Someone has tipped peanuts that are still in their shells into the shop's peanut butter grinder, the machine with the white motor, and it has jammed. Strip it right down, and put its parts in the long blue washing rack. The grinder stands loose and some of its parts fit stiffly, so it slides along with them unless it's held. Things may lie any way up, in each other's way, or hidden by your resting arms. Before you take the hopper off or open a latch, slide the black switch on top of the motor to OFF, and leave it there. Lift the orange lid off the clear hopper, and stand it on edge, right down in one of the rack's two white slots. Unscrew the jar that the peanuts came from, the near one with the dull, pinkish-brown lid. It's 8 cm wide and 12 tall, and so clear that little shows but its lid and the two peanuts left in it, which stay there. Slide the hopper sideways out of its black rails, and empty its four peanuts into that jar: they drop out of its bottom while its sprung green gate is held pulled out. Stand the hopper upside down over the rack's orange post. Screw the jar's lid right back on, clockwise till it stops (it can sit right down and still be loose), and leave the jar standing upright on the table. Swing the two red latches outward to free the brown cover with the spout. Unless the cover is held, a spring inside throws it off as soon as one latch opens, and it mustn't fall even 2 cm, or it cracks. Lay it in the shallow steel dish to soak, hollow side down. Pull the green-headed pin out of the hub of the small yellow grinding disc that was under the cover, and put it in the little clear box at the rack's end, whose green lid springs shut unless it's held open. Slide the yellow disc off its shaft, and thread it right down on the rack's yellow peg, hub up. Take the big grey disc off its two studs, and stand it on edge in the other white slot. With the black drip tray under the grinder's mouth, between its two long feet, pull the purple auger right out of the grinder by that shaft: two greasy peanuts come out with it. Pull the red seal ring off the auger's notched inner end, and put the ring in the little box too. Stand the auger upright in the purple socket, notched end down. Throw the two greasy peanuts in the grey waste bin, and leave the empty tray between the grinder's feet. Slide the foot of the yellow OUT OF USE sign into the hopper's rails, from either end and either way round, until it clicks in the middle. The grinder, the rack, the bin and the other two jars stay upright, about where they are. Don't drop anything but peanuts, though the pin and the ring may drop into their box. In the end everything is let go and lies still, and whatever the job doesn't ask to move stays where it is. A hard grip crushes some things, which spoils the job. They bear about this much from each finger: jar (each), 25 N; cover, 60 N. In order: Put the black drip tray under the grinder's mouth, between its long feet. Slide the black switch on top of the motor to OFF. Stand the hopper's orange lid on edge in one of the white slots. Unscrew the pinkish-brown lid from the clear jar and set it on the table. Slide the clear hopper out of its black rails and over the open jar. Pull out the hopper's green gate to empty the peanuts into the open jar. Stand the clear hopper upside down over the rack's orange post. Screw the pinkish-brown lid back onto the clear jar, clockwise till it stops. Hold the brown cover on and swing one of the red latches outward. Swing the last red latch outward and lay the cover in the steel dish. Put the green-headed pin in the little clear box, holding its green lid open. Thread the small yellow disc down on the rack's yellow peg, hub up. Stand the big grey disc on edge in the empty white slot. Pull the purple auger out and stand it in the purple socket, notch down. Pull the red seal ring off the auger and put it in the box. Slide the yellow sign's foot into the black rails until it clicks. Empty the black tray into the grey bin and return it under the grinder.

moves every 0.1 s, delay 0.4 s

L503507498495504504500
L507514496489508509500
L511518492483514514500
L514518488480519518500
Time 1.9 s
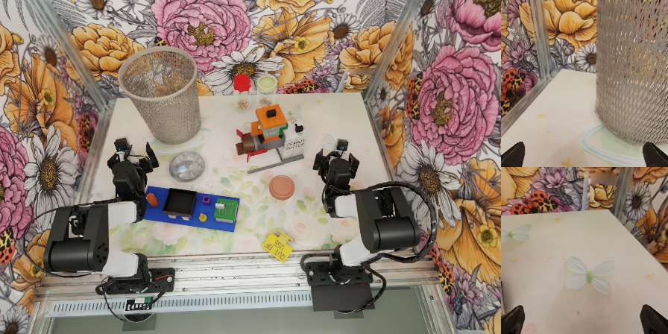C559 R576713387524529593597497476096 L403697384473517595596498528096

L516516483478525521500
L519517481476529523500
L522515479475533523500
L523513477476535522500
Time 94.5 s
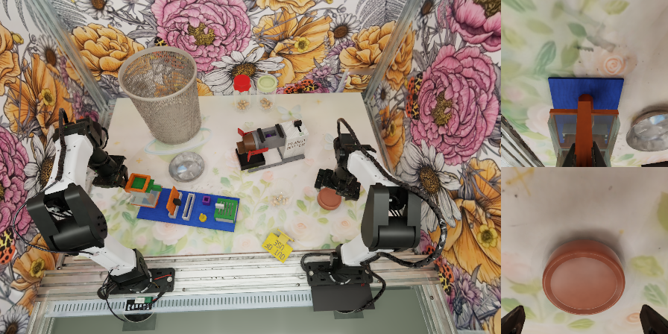C559 R570725351500600501593501464095 L402704351516599496515501599012

R500516504 L498525509503500501490
R500510503 L499521506502500500490
R500505501500500500500 L499517505501499500490
R500501502 L499511505
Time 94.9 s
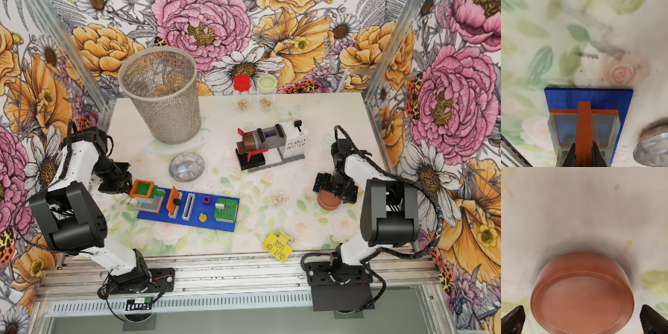C559 R570731351500600501593500464095 L402712350517598496515502599012

R500500503 L499507505
R500500503 L499504505
R500499503 L499504505
R500499503 L499504504
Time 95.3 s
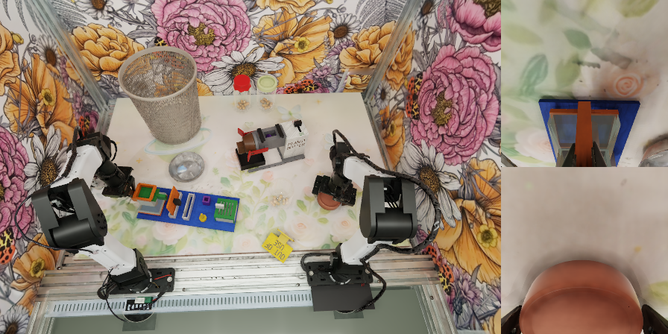C559 R570734351500600500593500463095 L402718350517598496515502599012

R500499503 L499504504
R500499503 L499503503
R500499504 L499502502
R500498503
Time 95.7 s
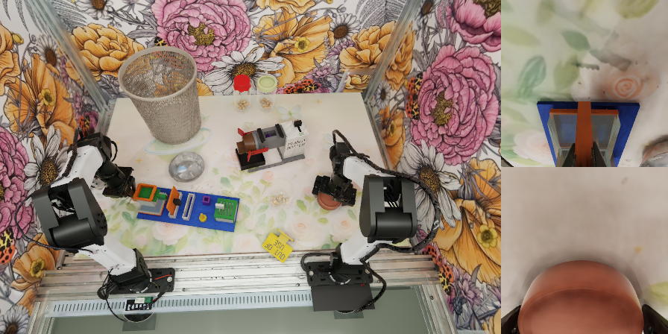C559 R570735351500600500593500463095 L402718351517598496515501599012

R500498503
R500498503
R500499502
hold
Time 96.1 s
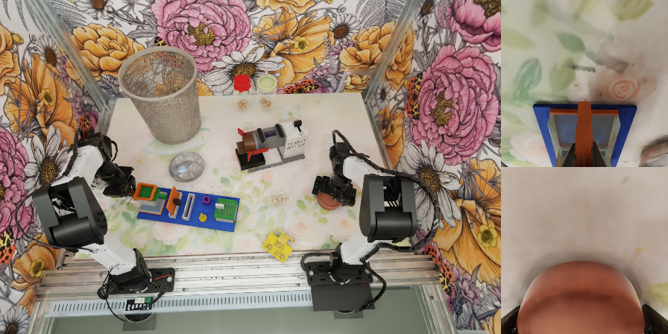C559 R570735351500600500593500463095 L402719351517598497515500599012

hold
hold
R500500499500500500495 L500501500500500500529
R500500499500500500495 L500501500500500500529
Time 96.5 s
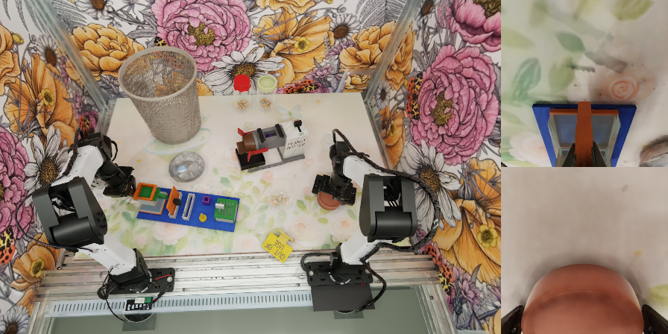C559 R570734351500600500593500463095 L402719351517598497515500599012

R500500499500500500494 L500501500500500500522
R500500499500500500494
R500500499500500500494
R500500499500500500494
R500500499500500500495
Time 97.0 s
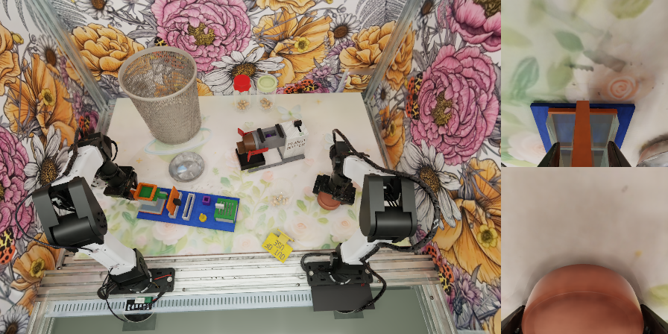C559 R570734351500600500593500463089 L402719352518598498515500599040

hold
hold
hold
R500500499500500500507
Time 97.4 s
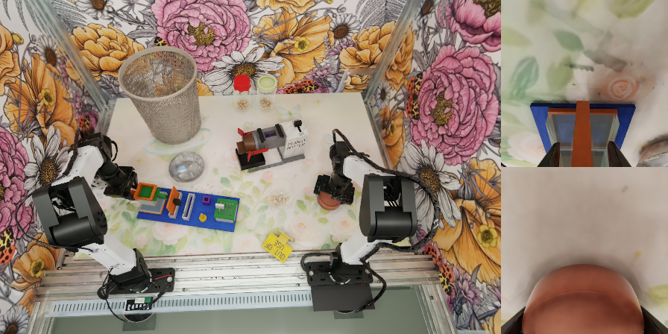C559 R570734351500600500593500463083 L402719352518598497515500599040

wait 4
L499492496498501500500
L499484493497501500500
R500492493498500500500 L496472496498503501540
R500484487495501500500 L492462501502505503540
R497468486494502500500 L494458508508512509537
R494456486493503500500 L497459509513518513516
R485440491495505500500 L503462507516524516509
R477432491495506499500 L508464508517528517500
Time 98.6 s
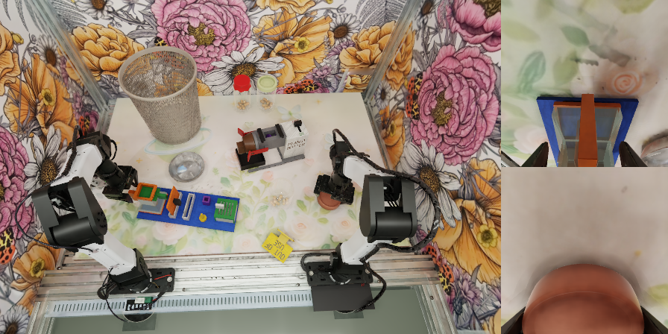C559 R570734351500600500593500463083 L402716351518598496515502599069

R467430491495506499500 L512469509517529517500
R462432491495506499500 L516474509517530517500
R451444492496506499500 L523479507519532516500
R443454494497505500500 L528480508521534515500
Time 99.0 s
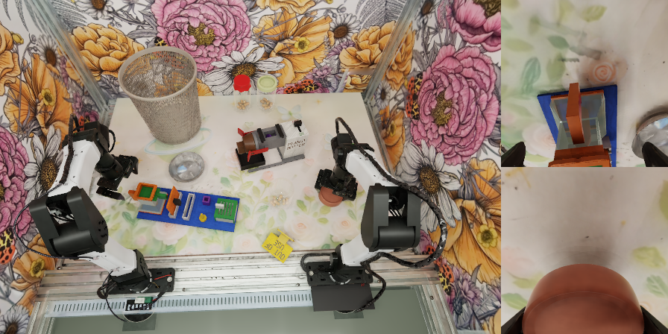C559 R566717351500600500592500461083 L403705354507600506535492593095

R438475496497504500500 L534481509524535514500
R438491499497503500500 L538480512526535513500
R445506501498503500500 L542482513528535511500
R450512504500503501500 L545482514529535509500
